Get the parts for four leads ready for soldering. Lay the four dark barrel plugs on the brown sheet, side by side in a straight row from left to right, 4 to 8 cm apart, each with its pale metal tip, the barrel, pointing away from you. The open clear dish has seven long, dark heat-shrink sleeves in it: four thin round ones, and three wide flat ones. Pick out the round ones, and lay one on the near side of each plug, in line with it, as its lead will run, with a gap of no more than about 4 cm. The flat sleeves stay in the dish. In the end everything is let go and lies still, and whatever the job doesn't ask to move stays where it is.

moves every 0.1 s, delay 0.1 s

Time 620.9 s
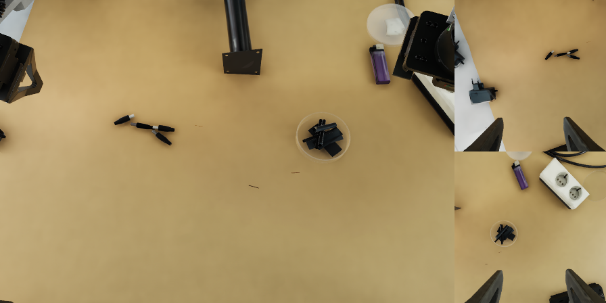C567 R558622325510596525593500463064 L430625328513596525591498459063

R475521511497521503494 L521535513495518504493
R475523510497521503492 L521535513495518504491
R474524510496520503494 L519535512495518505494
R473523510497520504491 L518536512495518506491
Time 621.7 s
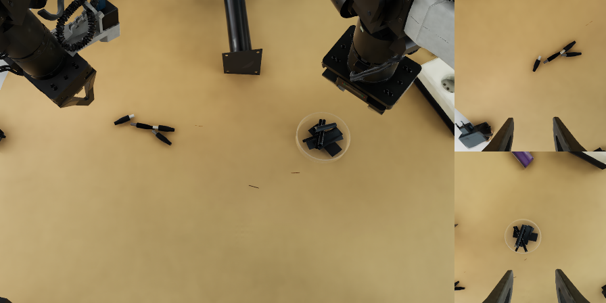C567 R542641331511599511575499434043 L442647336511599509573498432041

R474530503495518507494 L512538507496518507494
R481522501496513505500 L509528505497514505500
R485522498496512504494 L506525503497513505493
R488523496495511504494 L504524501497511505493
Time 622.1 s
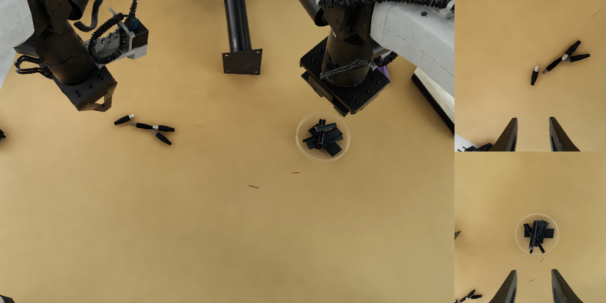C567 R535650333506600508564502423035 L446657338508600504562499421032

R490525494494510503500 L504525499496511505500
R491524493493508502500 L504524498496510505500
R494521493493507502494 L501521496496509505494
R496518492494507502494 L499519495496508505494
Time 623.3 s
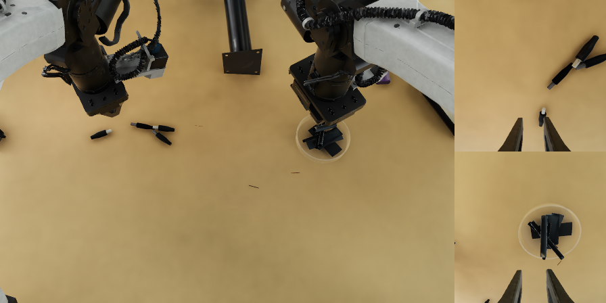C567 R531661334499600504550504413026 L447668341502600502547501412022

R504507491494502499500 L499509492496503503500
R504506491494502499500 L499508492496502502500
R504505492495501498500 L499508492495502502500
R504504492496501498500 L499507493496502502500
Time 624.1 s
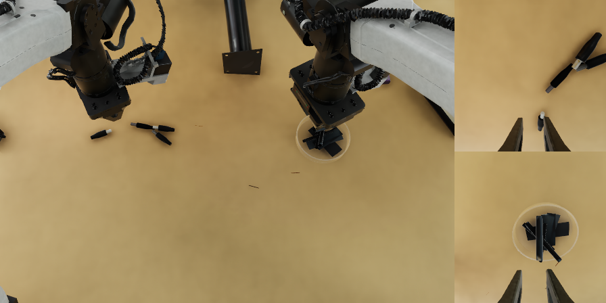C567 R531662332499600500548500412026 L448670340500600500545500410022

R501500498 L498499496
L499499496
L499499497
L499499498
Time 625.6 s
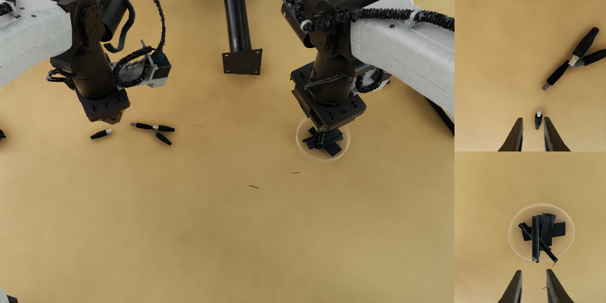C567 R532663331500600499548499412024 L447671338499600498545498410022

R504513501501501500495 L484498487501505499505
R502516504 L482493490503506499505
R498514508503501501500 L487497500506506498507
R496510511504501502500 L493502508507506498500
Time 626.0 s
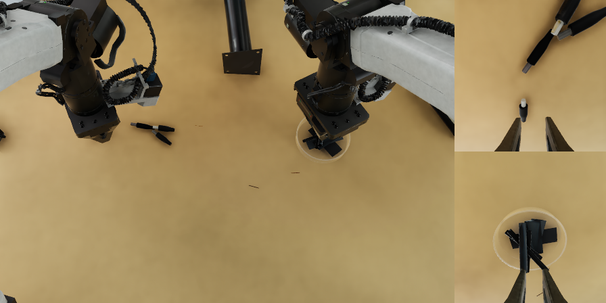C567 R534667329502600495547495412018 L443672331498600492541494409027

R496508512504501502500 L498506512507505498500
R497508509503501501500 L500507514507504498500
R498507508 L500506515507502498500
R498506508 L500507514506501498500
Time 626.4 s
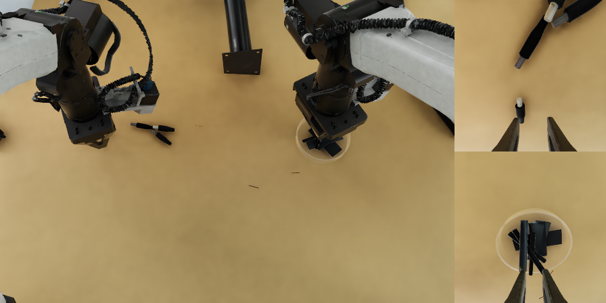C567 R533668330501600497547497412018 L442674330498600493537494407030

R498506508 L499508513505501498500
R498506508 L499509512505500499500
R498505507 L499511511504500499500
R499502505 L499510511504500499500
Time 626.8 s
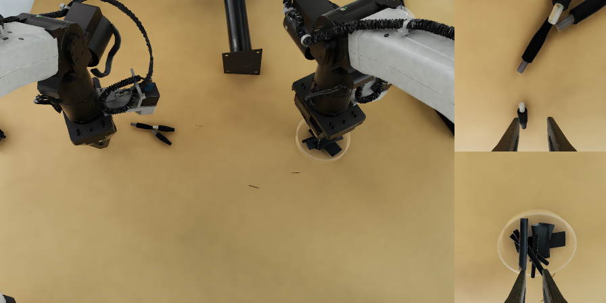C567 R533669330500600497547497412018 L442676330499600495537496407030

R499500503 L499508510503500499500
R500499502 L499507509
L499507509
L499507509
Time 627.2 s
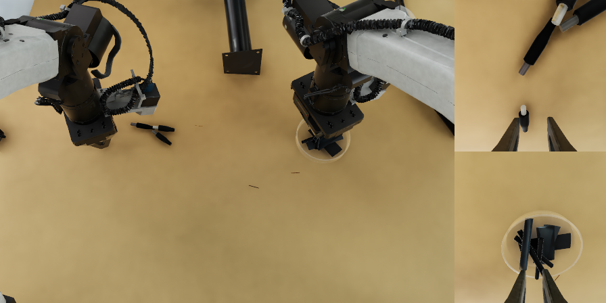C567 R533669331500600499547499412018 L442676331499600496536497407030

L499507509
L499506507
L499504505
L500502503
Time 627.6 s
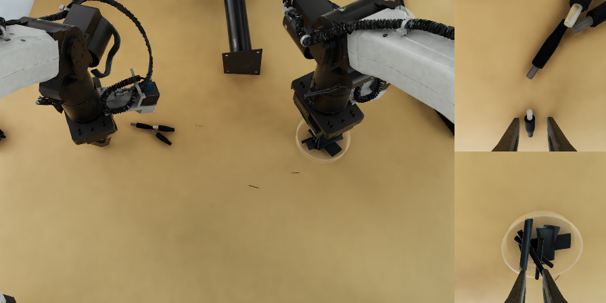C567 R533669331500600499547499412018 L441678332499600498537498407030

hold
hold
R499491502501500500500 L500500501500500499477
R499484504502500501500 L500501501500500500477
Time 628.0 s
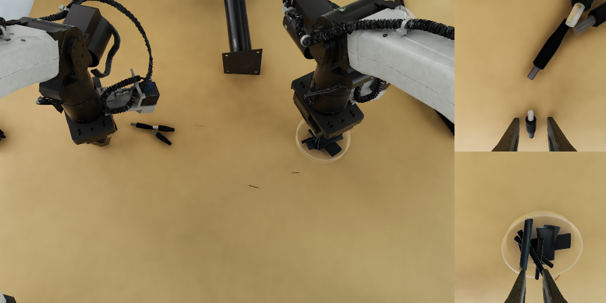C567 R533669331500600499547499412018 L441678333499600498536499407024

R499473504 L501500499499500500488
R499464502 L501500497
R500459501 L501500497
R501457500 L501500498
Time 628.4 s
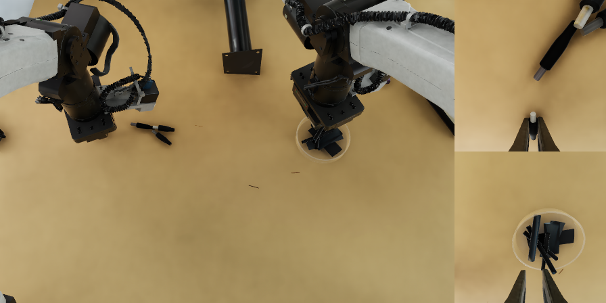C567 R532665334499600501546501411018 L441678334500600499537500407009

R501469503499499499506 L502492500500500500500
R501482506498499499506 L502484503
R503500500497499498506 L510479498501495499500
R504515494495499497500 L518475494501490499500
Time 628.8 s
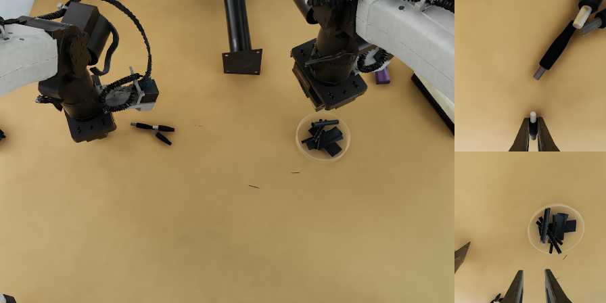C567 R530656338497600503546504411023 L441677334500600499537500407009

R504514491495499497500 L526478483500486499500
R504511492496498498500 L536477477500484499500
R502506495498498499500 L539477475501482499500
R502505496 L538478473502480499500
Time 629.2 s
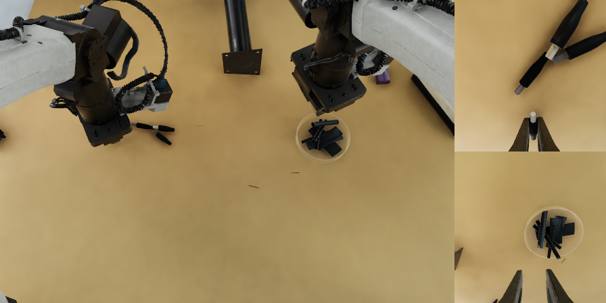C567 R531659337499600500546501411025 L449676330499600497545498411009

R501504496 L536479472502478499500
R501503497 L534481471501478499500
R501502498 L536480474502478499500
L537479477503477498500
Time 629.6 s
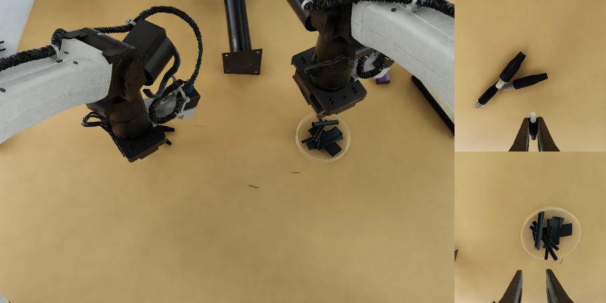C567 R532660336500600499546499411025 L461674323498600497559499419009

L538478477503477497500
L539478479503477497500
L540478480503477497500
L541478481503478497500
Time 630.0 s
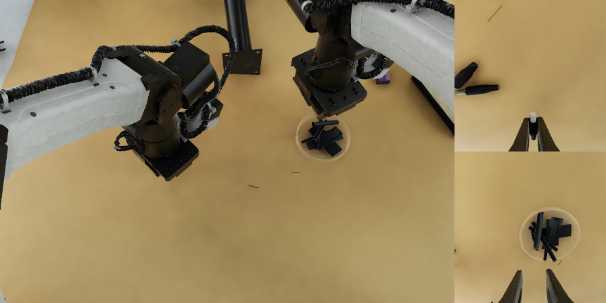C567 R532660336500600499547499412025 L473674315497600497572500430009

L541482479503478497500
L539486477501478498500
L537490476500477499500
L537493477499477499500
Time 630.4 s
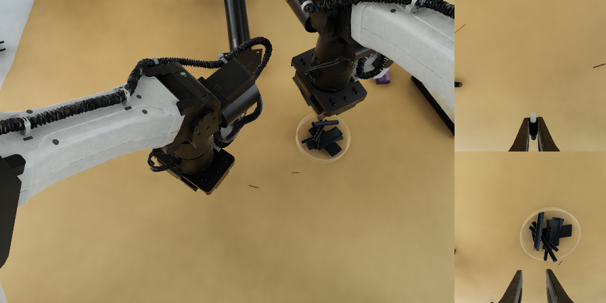C567 R532660336500600499547499412025 L486671309500600500582500443009

L537494476499477499500
L537493476499478499500
L538493475499478499500
L537493475499478499500
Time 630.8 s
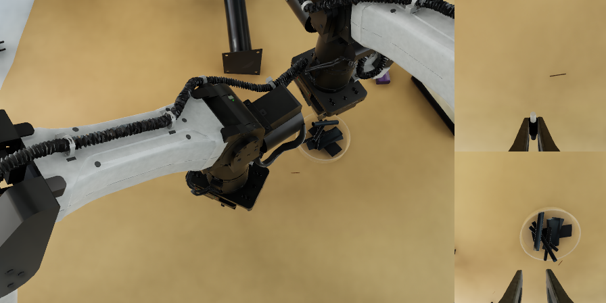C567 R532660336500600499547499412025 L498671302500600500591500458009

L536494475499478500500
L535495474499478500500
L524495481499483500500
L520495483499484500500
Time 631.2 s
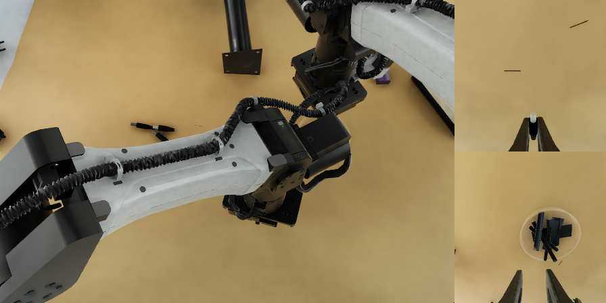C567 R532660336500600499547499412025 L510672296500600500597500474009

L518495484499485501500
L520495484499486500500
L515494486499490500500
L510497487499490500500
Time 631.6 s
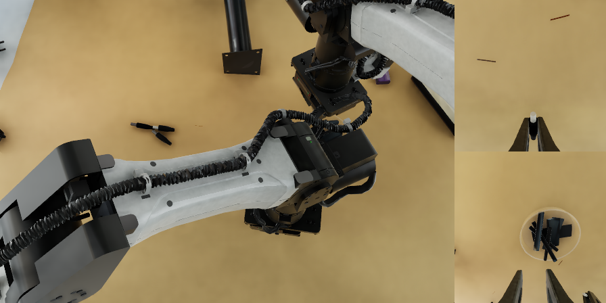C567 R532660336500600499547499412025 L517673292500600500599500486009

L508500491499489500500
L508502492499489500500
L509501492499491500500
L508500493500494499500
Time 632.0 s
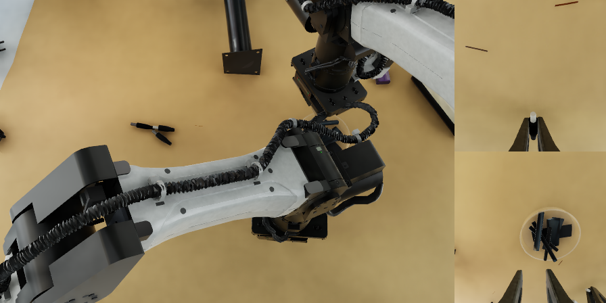C567 R532660336500600499547499412025 L518676290498600500600502495009

L506499494500496499500
L504500495500497499500
L504502495
L504501495
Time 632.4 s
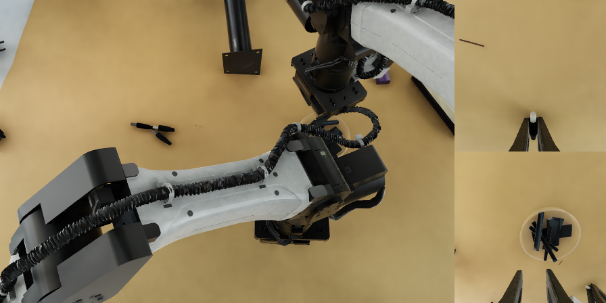C567 R532660336500600499547499412025 L518677290497600499600503498009

L504500495
L504499495
L504499495
L504499495
L504499495
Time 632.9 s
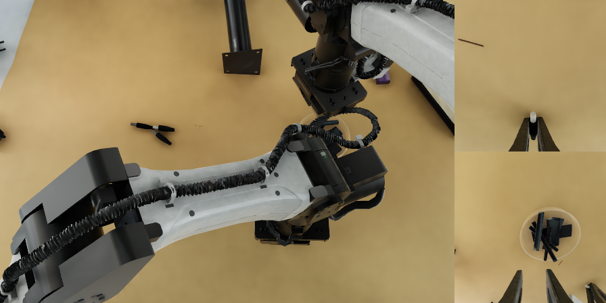C567 R532660336500600499547499412025 L518677290497600499600503499009

L503499496
L502499497
hold
hold
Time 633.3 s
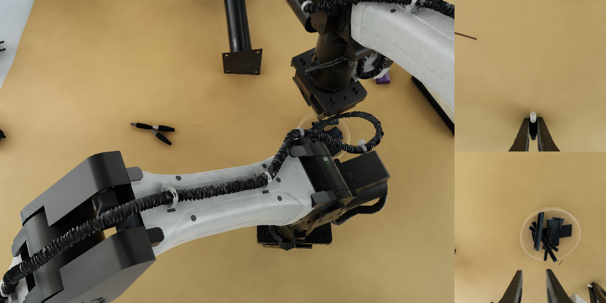C567 R532660336500600499547499412025 L519678289498600500600502499009

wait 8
L500499501
L500500500
L500500500500500499509
L500500501500500499509
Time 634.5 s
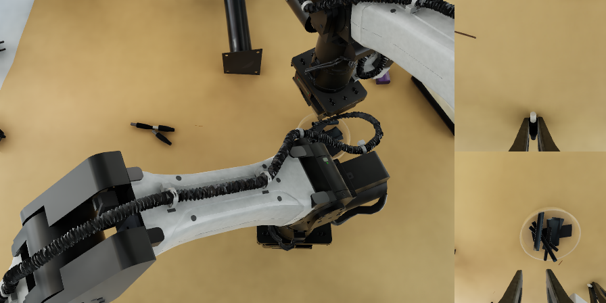C567 R532660336500600499547499412025 L519678288498600499600502500010

L500499501500500499507
hold
hold
hold
L501500501500500500515
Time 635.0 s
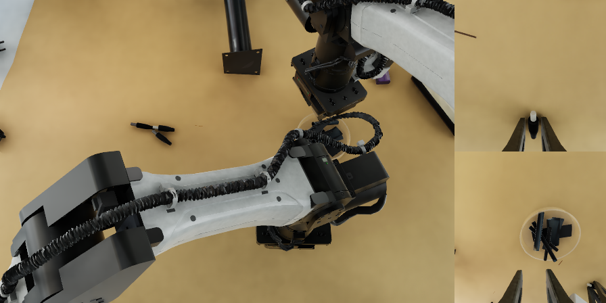C567 R532660336500600499547499412025 L519678288498600499600502500017

L501500501500500500515
L500500501500500500508
hold
hold
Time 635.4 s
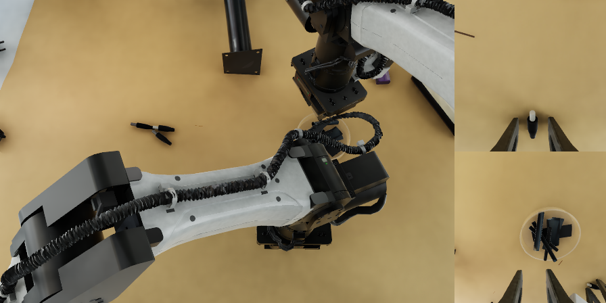C567 R532660336500600499547499412025 L519678288499600499600501500032

hold
L502492501
L503485502501500499500
L500474504501493499500
L496465507502486500500
L487460513502480500500
L479458520502477500500
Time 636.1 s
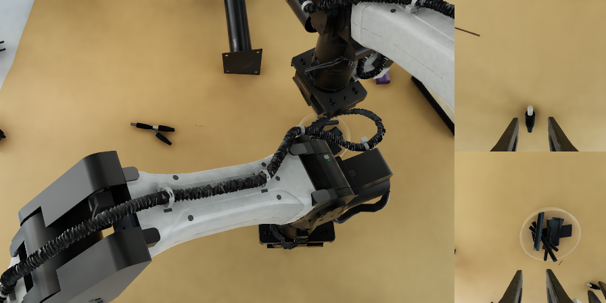C567 R532660336500600499547499412025 L520675289499600499600501505032

L470461527502475501500
L465468531502474502500
L462475530502474504500
L461481528502474505500
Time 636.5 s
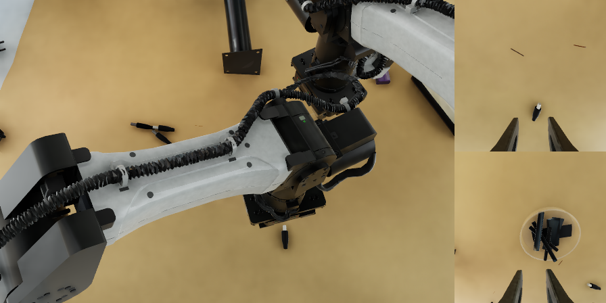C567 R532660336500600499547499412025 L514666297502600501596498528032

L459485528502475505500
L458486529502475505500
L458486531503475506500
L459486531503475506500
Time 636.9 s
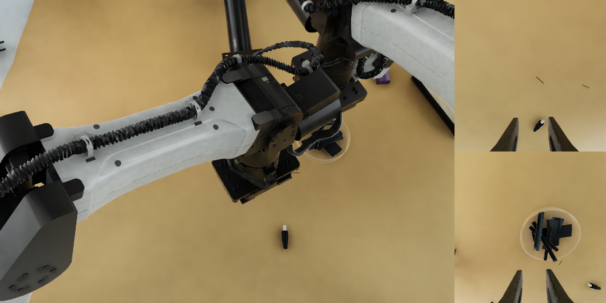C567 R532660336500600499547499412025 L505663306501600500586499550032

L459488530503475506500
L459489530503475505500
L459488531503475505496
L460488531504475505500
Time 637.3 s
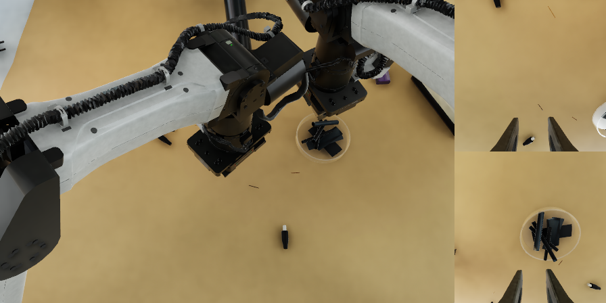C567 R532660336500600499547499412025 L496663316499600501571500570031

L460489530503475506500
L461490530503475506500
L461492531503475506500
L463494532503476506500
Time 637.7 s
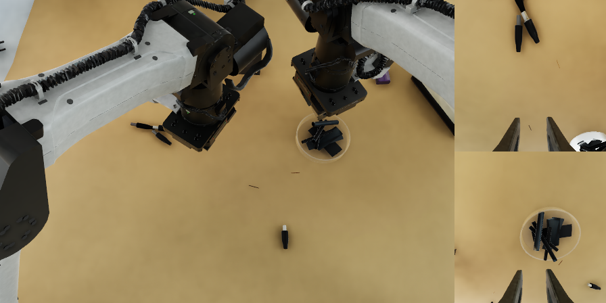C567 R532660336500600499547499412025 L486662325497600502552500585029

L471496522502482506500
L474502518500484506500
L476508514499485507500
L475510515498485507500
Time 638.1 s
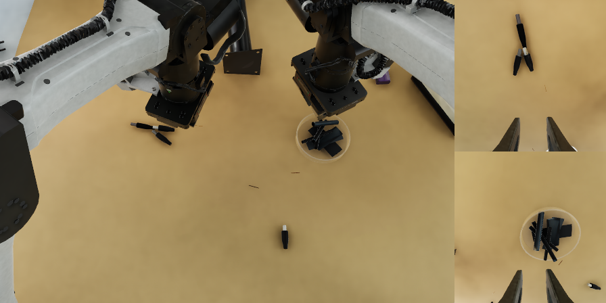C567 R532660336500600499547499412025 L479660333497600504536497593029

L478509513498488507500
L482510508498489507500
L486512503498490507500
L488513500498490507500
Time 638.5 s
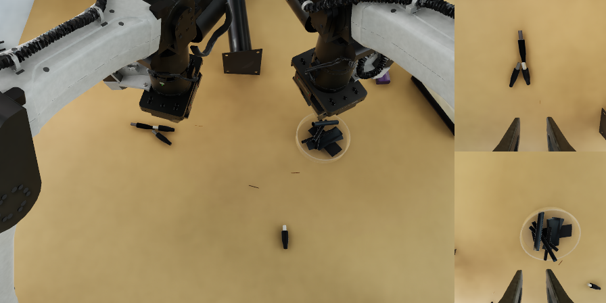C567 R532660336500600499547499412025 L476662336496600503525498597029

L488515500498491507500
L487517500498491507500
L487519500498491507500
L487520500498491507500
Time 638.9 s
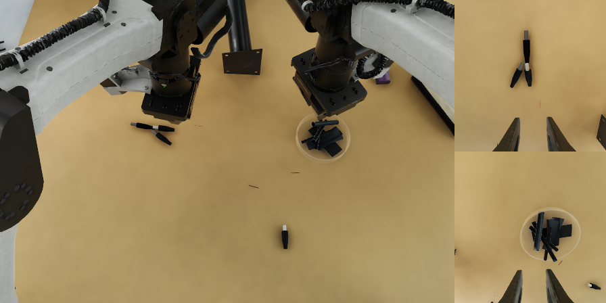C567 R532660336500600499547499412025 L475664336495600502518499598029

L488517501499493507500
L488514502499495506500
L489512503499497506500
L489511503499498506500
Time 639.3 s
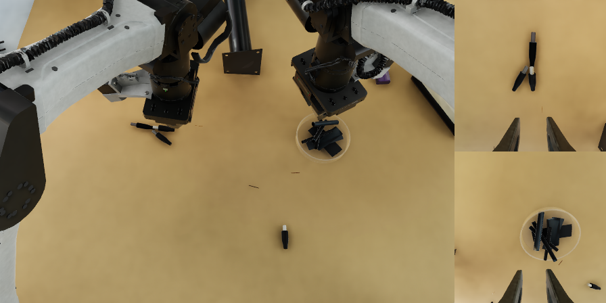C567 R532660336500600499547499412025 L475666335494600501514500599029

L489511503499498506500
L489511503499498506500
L491509502499498505500
L493504501500498504500
